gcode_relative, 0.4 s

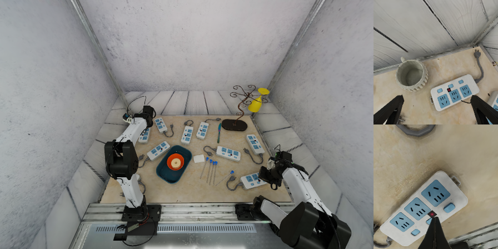R 158 -393 62, 13 -6 -99, -50 -86 -1, 0. L 449 415 181, 29 71 -65, 94 -32 7, 95. Camera -55 60 801, 66 0 -75, -1 -100 0

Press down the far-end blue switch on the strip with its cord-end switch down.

T1 G91 G1 X-11.3 Y-6.4 Z-13.8 A2.5 B3.9 C-3.2 S0.0
T2 G91 G1 X0.0 Y0.0 Z0.0 A0.0 B0.0 C0.0 S95.2
